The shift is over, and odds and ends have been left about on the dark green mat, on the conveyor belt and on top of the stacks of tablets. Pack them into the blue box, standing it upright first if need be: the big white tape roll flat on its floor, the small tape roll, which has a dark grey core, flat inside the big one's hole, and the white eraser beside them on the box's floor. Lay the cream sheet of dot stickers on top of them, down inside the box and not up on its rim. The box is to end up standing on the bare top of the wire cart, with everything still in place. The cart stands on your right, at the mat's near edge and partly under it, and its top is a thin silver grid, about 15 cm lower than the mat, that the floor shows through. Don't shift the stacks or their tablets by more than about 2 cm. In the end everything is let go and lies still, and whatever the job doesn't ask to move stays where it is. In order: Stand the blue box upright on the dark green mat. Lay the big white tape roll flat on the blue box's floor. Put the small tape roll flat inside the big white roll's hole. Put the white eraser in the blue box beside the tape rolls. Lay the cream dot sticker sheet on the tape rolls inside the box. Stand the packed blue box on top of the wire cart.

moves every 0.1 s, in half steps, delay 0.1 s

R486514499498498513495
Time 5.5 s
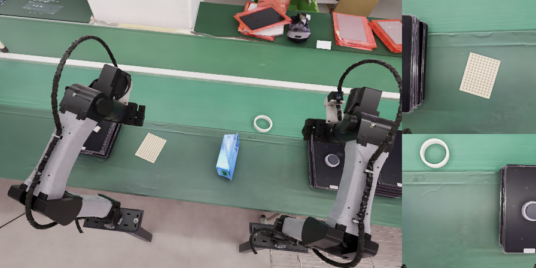C560 R598658343507588547599498488093 L445660359504589546599502488093

R471530502498496524495
R452546501497492537491
R439548504499492548494
R435542504501492551490
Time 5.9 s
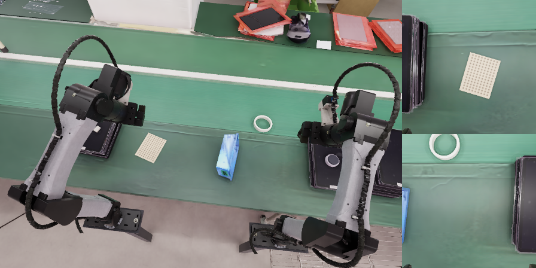C560 R593666343494590542599511490083 L445660359504589546599502488093

R430538505503492555493
R428538504504492556490
R426536505505492558493
R424534506505490558490
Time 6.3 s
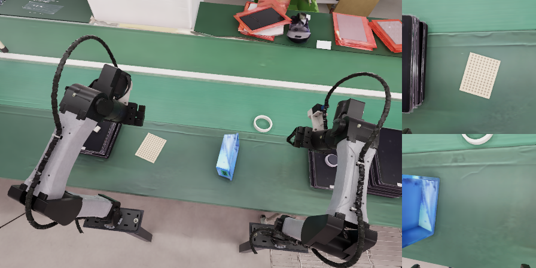C560 R584676343471588538593535492071 L445660359504589546599502488093

R425530508506490557494
R426530510505490558490
R428530509505492558493
R429532510503492559490
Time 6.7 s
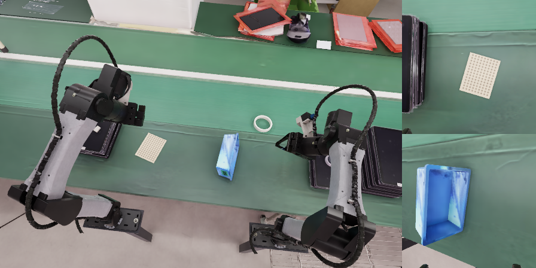C560 R575684343448578536582557495058 L445660359504589546599502488093

R429534510501492560494
R430534512501490560490
R429532510501490560493
R445512510505492546500
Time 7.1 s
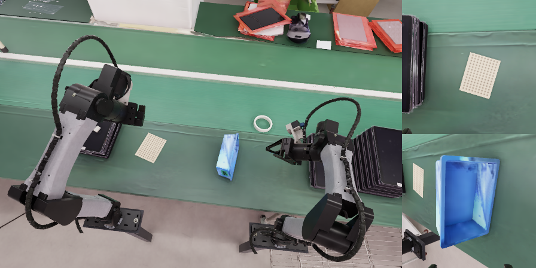C560 R566694343429563532565576494046 L445660359504589546599502488093

R451506508505494544493
R454502509506494541494
R454510505502494541500
R462506502500494535500
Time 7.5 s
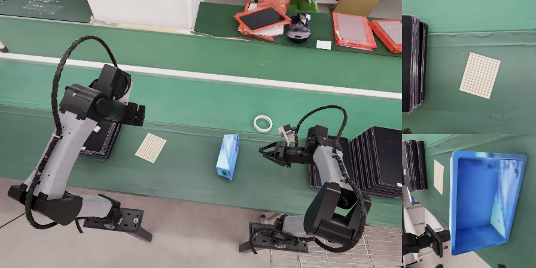C560 R560699344419550530552585497040 L445660359504589546599502488093

R469498503502496529494
R472494503502496527494
R472496500499496526500
R473500498497496525500
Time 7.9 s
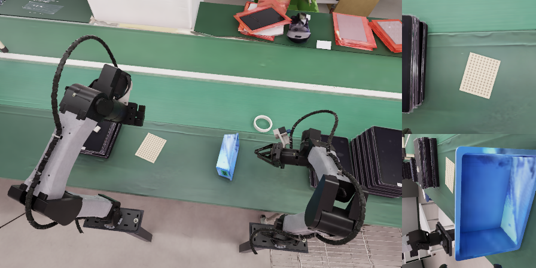C560 R557701344414543529544590498035 L445660359504589546599502488093

R476500498497496525500
R475498497498496524500
R476498498498498524500
R479494496498498520500
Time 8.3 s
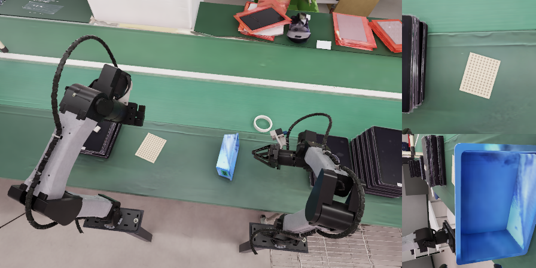C560 R555703344411537528538592498035 L445660359504589546599502488093

R485490498498498515500
R490486499498498513500
R491488496497498514500
R491488496496498512500
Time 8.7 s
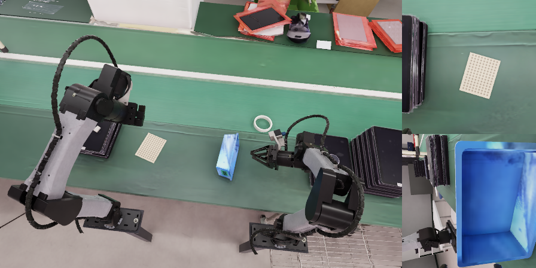C560 R554703345411535528536593498035 L445660359504589546599502488093

R491488496497498511500
R491488496499498510500
R493490497500498507500
R496494498
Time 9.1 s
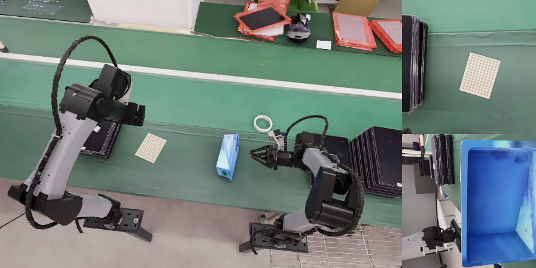C560 R553702344409531527532595499035 L445660359504589546599502488093

hold
hold
hold
hold
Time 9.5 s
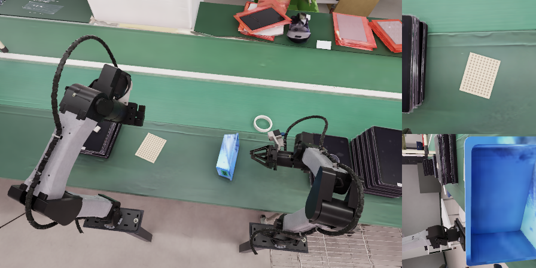C560 R553702344409530527531595497035 L445660359504589546599502488093

hold
R477506509
R452514517
R435520521
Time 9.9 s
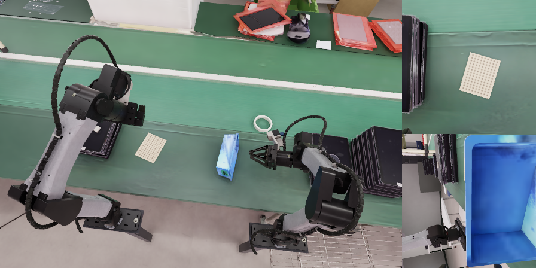C560 R549703344408530524531595497035 L445660359504589546599502488093

R441516526502506499500
R457508540505512497500
R478502541507514496500
R483500538509514495500
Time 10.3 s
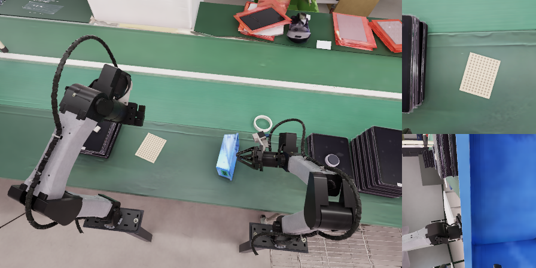C560 R539706344407529521529596495035 L445660359504589546599502488093

R487502533509514495500
R483506526506512494500
R486508523506510494500
R488508523506510494500
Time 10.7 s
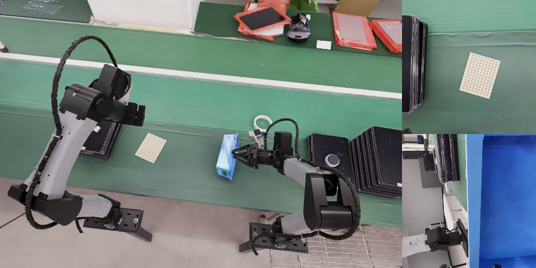C560 R535706347407529523529596497035 L445660359504589546599502488093

R492510521504510495500
R491514520502510496500
R493514519502510496500
R496512516504510495500
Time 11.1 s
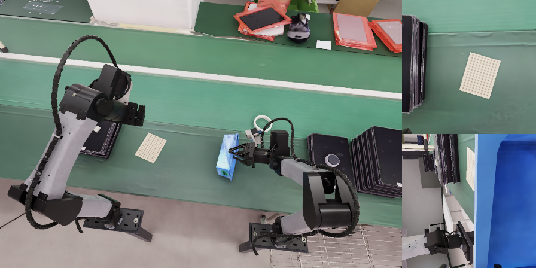C560 R533707348407529523529596496035 L445660359504589546599502488093

R500508516504510495500
R504506514505510497500
R506506513504510495500
R506508510504510495500
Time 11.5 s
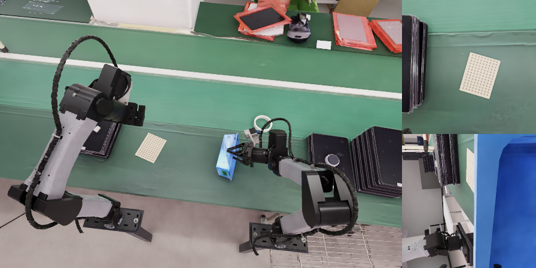C560 R532707349407529524529596497035 L445660359504589546599502488093

R506508510504508495500
R505504509503508498500
R505500509503504498500
R503500505
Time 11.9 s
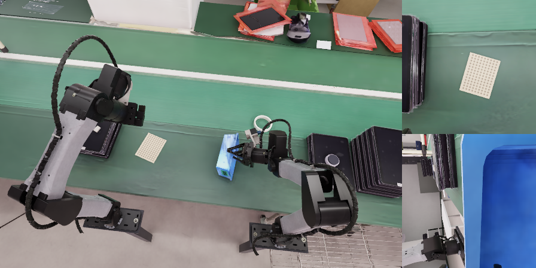C560 R533708349409531527531595496035 L445660359504589546599502488093

hold
hold
hold
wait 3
R500498500503500501465
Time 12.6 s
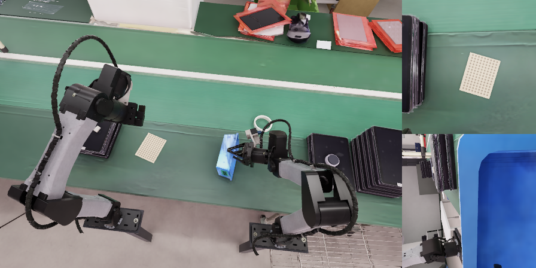C560 R533708350409531527531595496035 L445660359504589546599502488093

R500496500503500501465
R500498500502500499487
R500498500500500500494
R500498500500500500494
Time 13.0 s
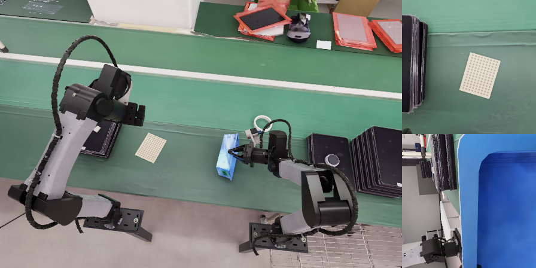C560 R533708350409531527531595497007 L445660359504589546599502488093

R500498500500500500494
R493472497499500494494
R490446495495500489494
R477446493491502477494
R468462489486504466494
R466500483476506456494
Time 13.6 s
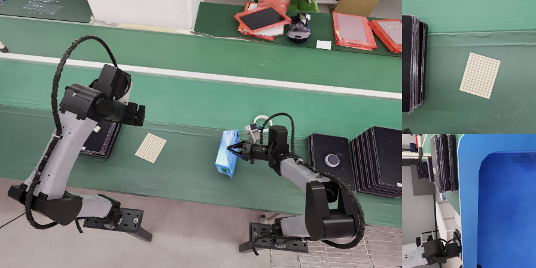C560 R529699350411537528538592499007 L445660359504589546599502488093

R471524480468510451494
R477530481469514449494
R479528485471514448494
R480530486471516448494
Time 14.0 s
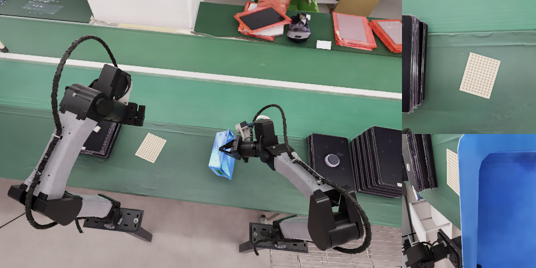C560 R522700347423559523558580489007 L445660359504589546599502488093

R482534490471518448494
R484544486471520445494
R486548485471522445494
R489548486473522444494
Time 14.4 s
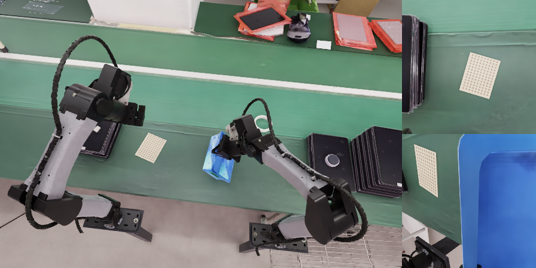C560 R515703345440578518575563480007 L445660359504589546599502488093

R490544487476522445494
R490544487477522444494
R491544485479522442494
R494548483479522442494
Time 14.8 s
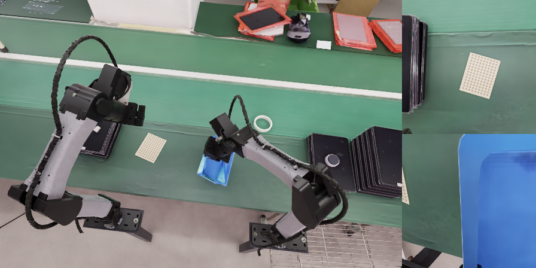C560 R509708344461591513587541472007 L445660359504589546599502488093

R497550480481524441494
R503554482482522443494
R507552481485520448494
R515546482486518454494
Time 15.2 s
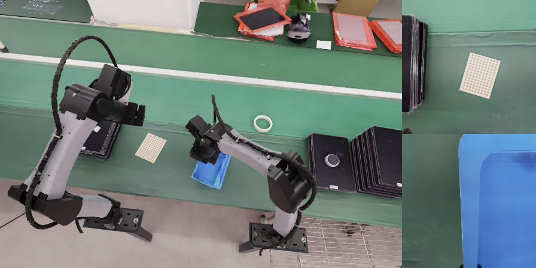C560 R502715343483598508592519466007 L445660359504589546599502488093

R523532484490516464494
R522524487492514467494
R521520488494512471494
R516522488494510471494
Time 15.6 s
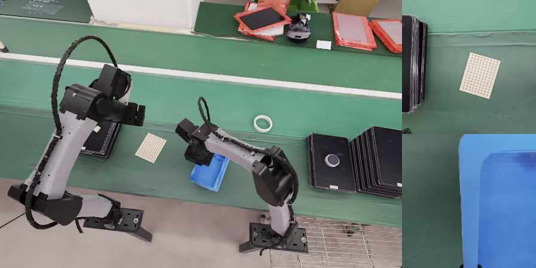C560 R502718342494600505592508461007 L445660359504589546599502488093

R517526485494510471494
R517526485492510472494
R518524487492510472494
R521520488493508474494
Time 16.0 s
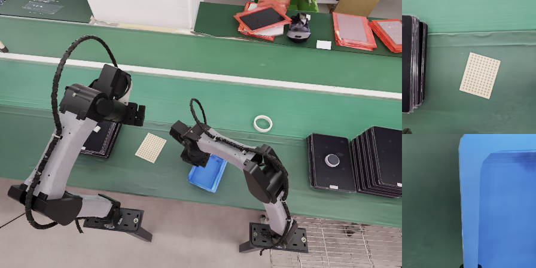C560 R500722342500600503592501460007 L445660359504589546599502488093

R522514487495508477494
R527510486496506479494
R527506486496506481494
R524506490497506483494
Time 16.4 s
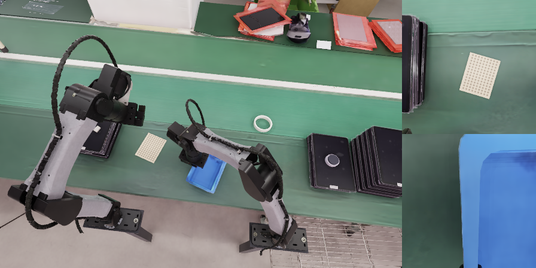C560 R500722341503600503591498459007 L445660359504589546599502488093

R524508490497506483494
R522508489496504486494
R515504491498502489494
R509500495
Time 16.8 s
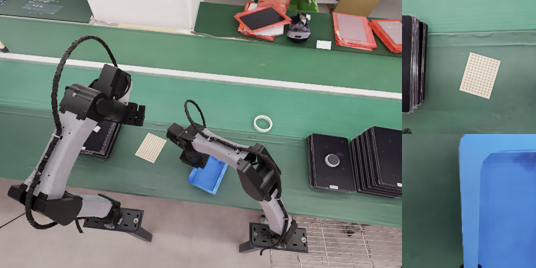C560 R502723340510600501590492457007 L445660359504589546599502488093

R504498500
hold
hold
hold
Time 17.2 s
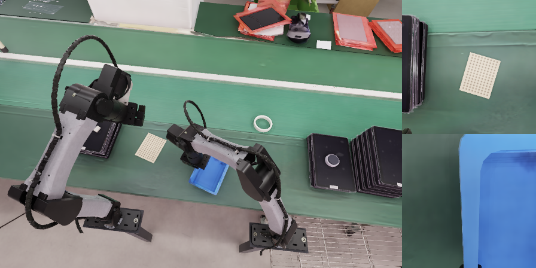C560 R503723340511599501590490457007 L445660359504589546599502488093

hold
R498506501
R498512501
R499518503
R499524503
R499528503
R503532501
R503532501
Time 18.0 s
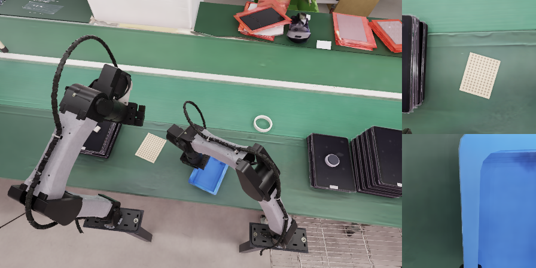C560 R502725340511599502590491457007 L445660359504589546599502488093

R503532501
R501532502
R501532502
R503532501
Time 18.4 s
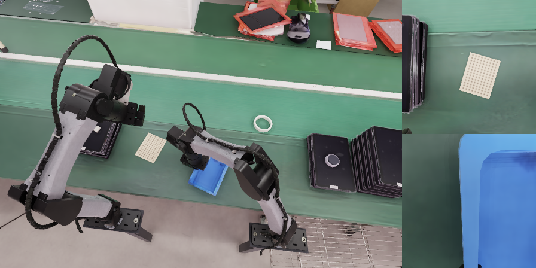C560 R502727341511599502590491457007 L445660359504589546599502488093

R501536502
R500500500
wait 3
R498502501500500500522
R500502500500500500522
R500502500500500500516
hold
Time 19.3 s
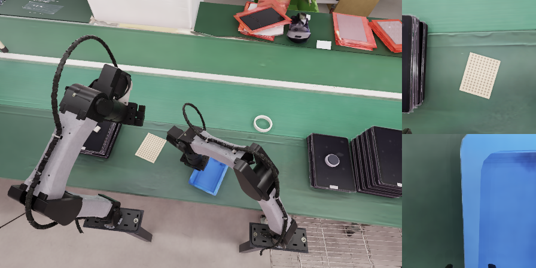C560 R502727341511599502590491457027 L445660359504589546599502488093

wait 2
R500468500
R497432499
R518424515501496502500
R546432526501494502500
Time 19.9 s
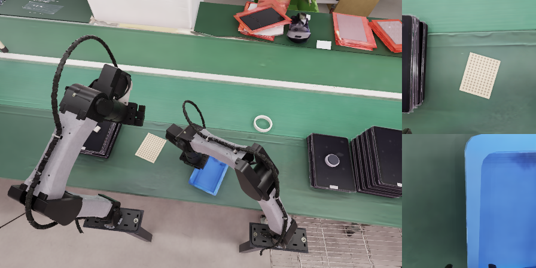C560 R501721342510599503590493457027 L445660359504589546599502488093

R572446526499492498500
R587452539503490501500
R586462541504486502500
R583472541505482504500
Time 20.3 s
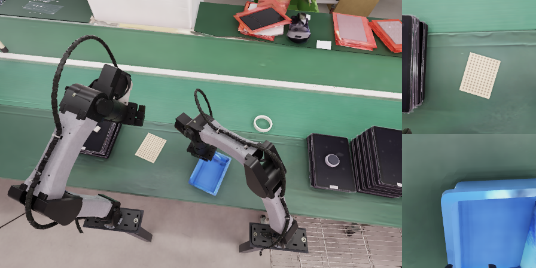C560 R513716348511599501590491458027 L445660359504589546599502488093

R555478532507484503500
R552482536508484505500
R555482544511484507500
R564484548511482507500
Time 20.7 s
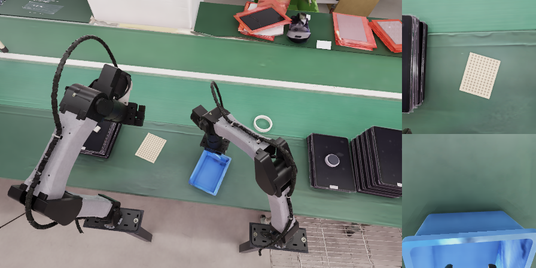C560 R523717353511599501592490462027 L445660359504589546599502488093

R552480543511486507500
R551482546511484507500
R554484547511482507500
R562488549511482507500
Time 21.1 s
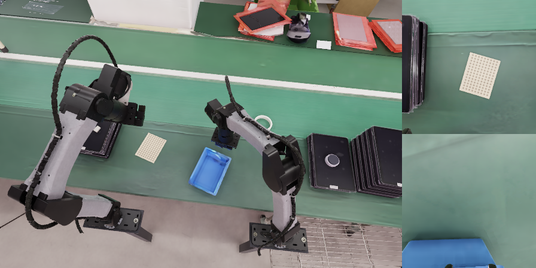C560 R533717359510599502594491466027 L445660359504589546599502488093

R550484540511486507500
R552484543514484508500
R551484546514482508500
R559486551514482508500
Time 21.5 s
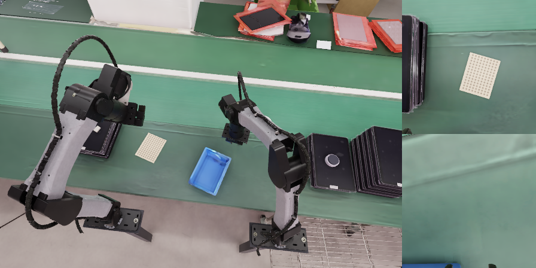C560 R543718365509600503595492470027 L445660359504589546599502488093

R548484544511486507500
R549486545511486507500
R548490548511482507500
R555492556512482509500
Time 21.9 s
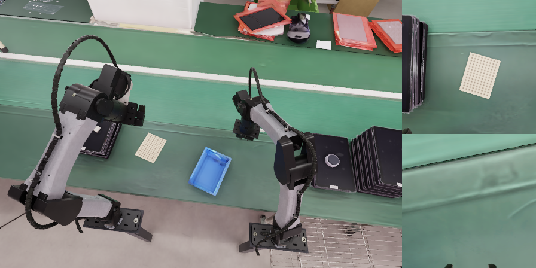C560 R554718371508600505596493473027 L445660359504589546599502488093

R542492550512484509500
R545496555511484507500
R546502556510482508500
R553504561510482508500
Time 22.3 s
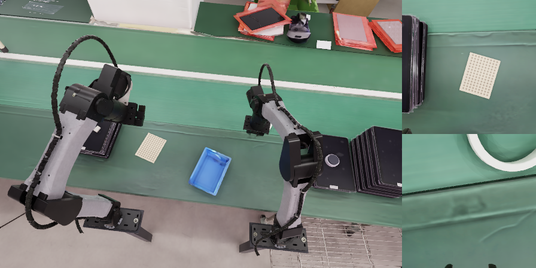C560 R564718377507599508597495477027 L445660359504589546599502488093

R542502550509484506500
R547500551510486505505
R548500555510484505500
R550500559510482505500
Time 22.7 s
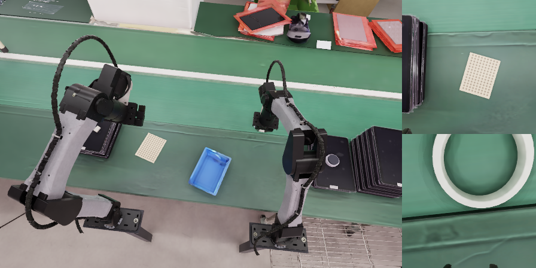C560 R574719383506599509598496481032 L445660359504589546599502488093

R545502550509484506500
R538502540509486506500
R526500536509486506500
R521498534509488506500
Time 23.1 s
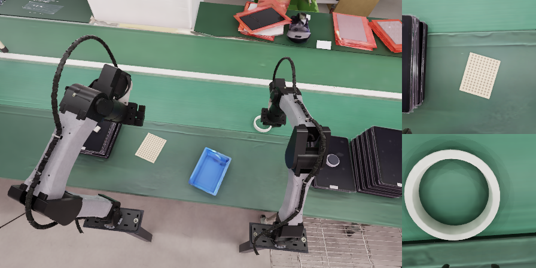C560 R583721388505599511599497485032 L445660359504589546599502488093

R515496533509488506500
R515498528506490506500
R513498525506492506500
R509498523506492506500
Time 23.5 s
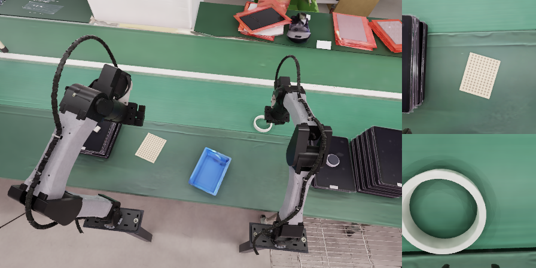C560 R586721392504599513599497488032 L445660359504589546599502488093

R507500519504494507500
R507498519504494507500
R507498519506494506500
R504498514504494507500
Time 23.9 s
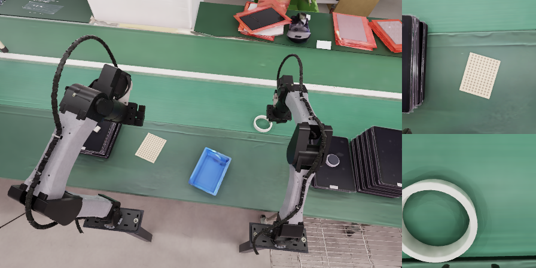C560 R588721394504599513599498489032 L445660359504589546599502488093

R497498511503494505500
R496496512506496506500
R493498511506496506500
R492498510506496506500
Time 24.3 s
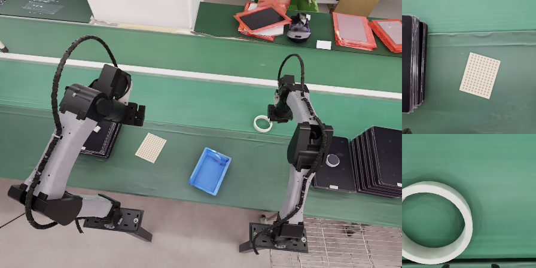C560 R589721394504599513599498490032 L445660359504589546599502488093

R494498509503496505500
R495498508503498505500
R497498507
R500498507
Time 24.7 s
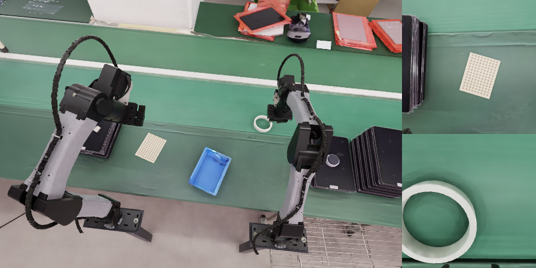C560 R588721394501599513600500491032 L445660359504589546599502488093

R500498507
R501498506
R501498506
R500498504
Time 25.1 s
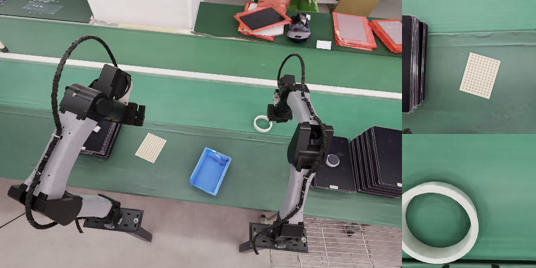C560 R588721394501599514600501491032 L445660359504589546599502488093

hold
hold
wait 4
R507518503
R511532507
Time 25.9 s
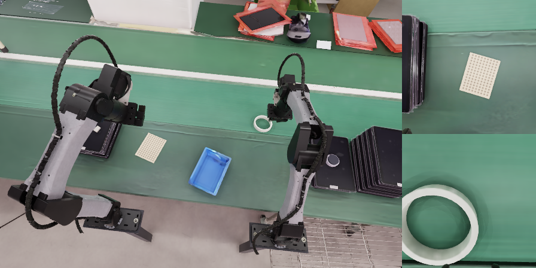C560 R588721395501599515600501491032 L445660359504589546599502488093

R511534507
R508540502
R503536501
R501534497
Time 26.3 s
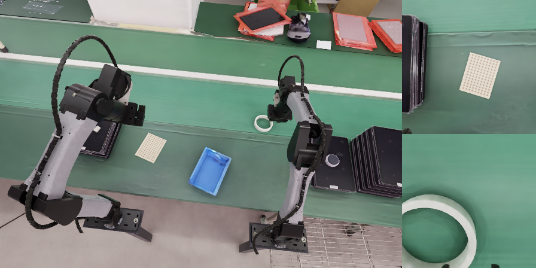C560 R590725397501599516600501490032 L445660359504589546599502488093

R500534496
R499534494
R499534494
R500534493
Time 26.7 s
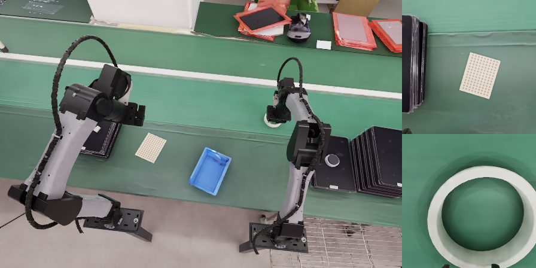C560 R590728398501599516600501490032 L445660359504589546599502488093

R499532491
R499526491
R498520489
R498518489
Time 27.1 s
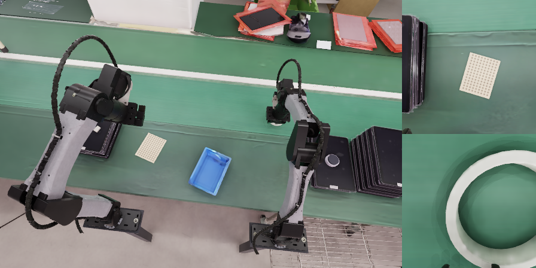C560 R590730398501599516600501490032 L445660359504589546599502488093

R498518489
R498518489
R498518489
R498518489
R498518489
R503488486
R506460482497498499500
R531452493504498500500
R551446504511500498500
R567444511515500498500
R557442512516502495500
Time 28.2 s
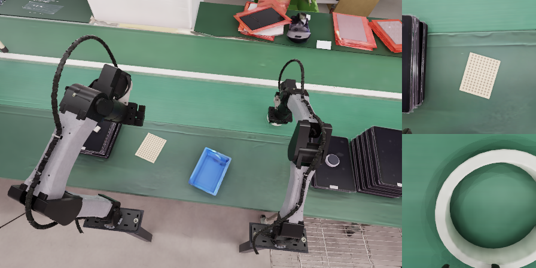C560 R595730397500599516600501490032 L445660359504589546599502488093

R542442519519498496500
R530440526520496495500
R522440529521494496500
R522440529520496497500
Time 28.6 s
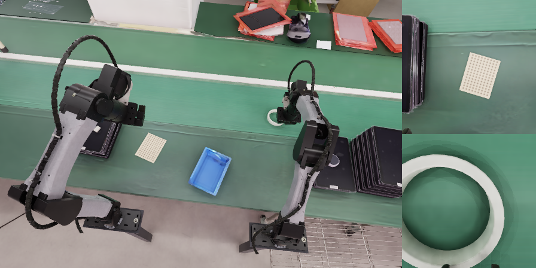C560 R601729398501598519600500490032 L445660359504589546599502488093

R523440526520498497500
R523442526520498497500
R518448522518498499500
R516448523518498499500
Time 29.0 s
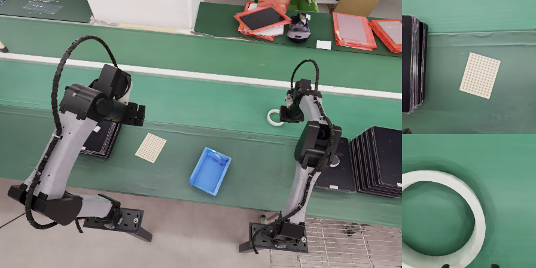C560 R605728400502597523600500490032 L445660359504589546599502488093

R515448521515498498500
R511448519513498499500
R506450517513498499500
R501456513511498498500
